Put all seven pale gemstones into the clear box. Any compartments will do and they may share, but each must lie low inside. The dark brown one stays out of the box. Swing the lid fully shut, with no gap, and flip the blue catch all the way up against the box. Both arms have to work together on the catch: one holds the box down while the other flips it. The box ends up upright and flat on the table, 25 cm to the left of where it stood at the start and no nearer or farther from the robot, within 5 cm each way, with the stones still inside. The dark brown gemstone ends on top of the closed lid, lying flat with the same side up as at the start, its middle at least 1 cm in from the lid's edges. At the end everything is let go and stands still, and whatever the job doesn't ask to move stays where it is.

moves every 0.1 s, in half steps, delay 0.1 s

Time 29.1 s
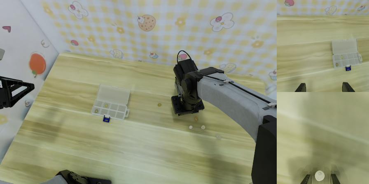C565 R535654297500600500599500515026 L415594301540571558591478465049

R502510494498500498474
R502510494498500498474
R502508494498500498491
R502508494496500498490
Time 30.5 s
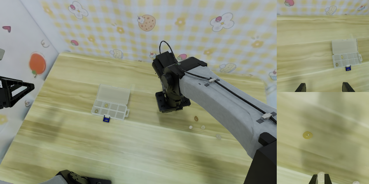C565 R518642297499600501598500518011 L415594301540571558591478465049

R426500509500510502490
R410498506500508502490
R430496507500508502490
R430498507500508502490
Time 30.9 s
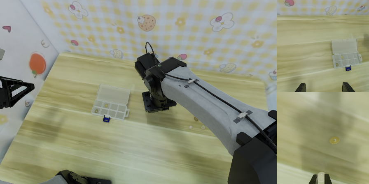C565 R507642297498600502598501518011 L415594301540571558591478465049

R424498507500508502490
R408500506500508502490
R428500503500506502490
R430500505500508502490
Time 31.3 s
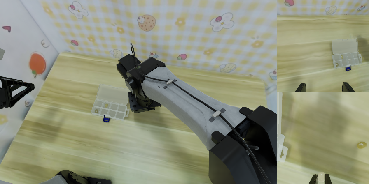C565 R495642297497600503598503517011 L415594301540571558591478465049

R424498507500508502490
R408500508502508502490
R428502501
R430504501500506500490
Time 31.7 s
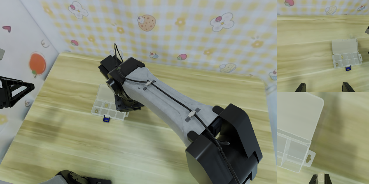C565 R483641297496600504599504517011 L415594301540571558591478465049

R426500505500508500490
R410502510502506502490
R430506503
R434508500502506502490
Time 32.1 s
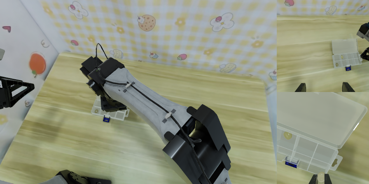C565 R471641298495600504599505516011 L415594301540571558591478465049

R438508502500508500490
R436508504502506502490
R442512502
R452510499
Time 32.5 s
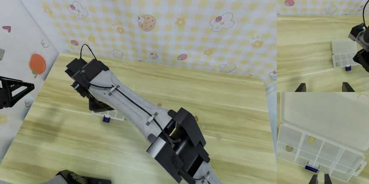C565 R462641298493600505599506515011 L415594301540571558591478465049

R466508502
R476516502
R484522501
R488526499
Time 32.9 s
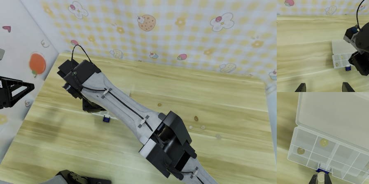C565 R457642298493600505599506515011 L415594301540571558591478465049

R488526499
R486528499
R484530499
R486528499
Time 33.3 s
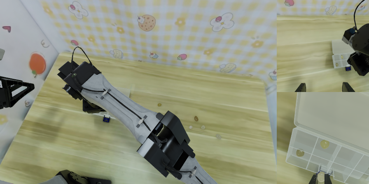C565 R456644298494600504599506515011 L415594301540571558591478465049

R488524499
R490518499
R492518499
R492518499
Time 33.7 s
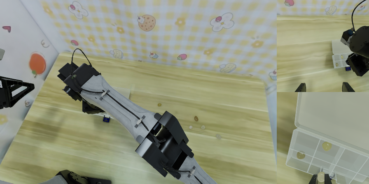C565 R455645298493600504599506515011 L415594301540571558591478465049

R494518498
R494518498
R494514500
R496506502
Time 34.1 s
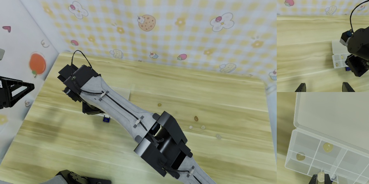C565 R455647297494600504599505514011 L415594301540571558591478465049

R498496504
R500490504
R500490504
R498492504
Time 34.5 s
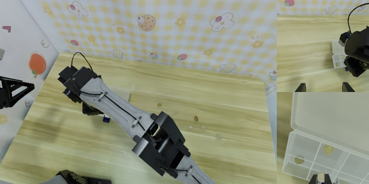C565 R455649298495600504599504513011 L415594301540571558591478465049

R498492502
R500494500
hold
hold
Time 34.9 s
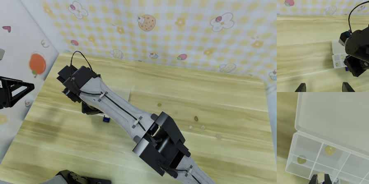C565 R454648298494600505599505514011 L415594301540571558591478465049

R502496498500500500524
R502494498500500500524
R502476498500500500518
R502458498
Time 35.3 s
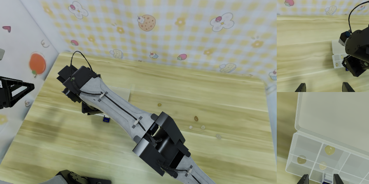C565 R455647298495600505599505513033 L415594300540571558591478465049

R516464499
R534494496
R569508481496500494500
R585482480
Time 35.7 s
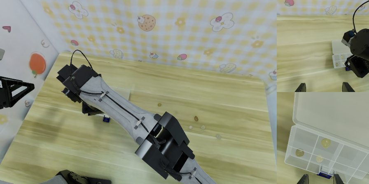C565 R457647296496600503599503513033 L415594300540571558591478465049

R587462488
R590458492504498506500
R591468488
R591480484
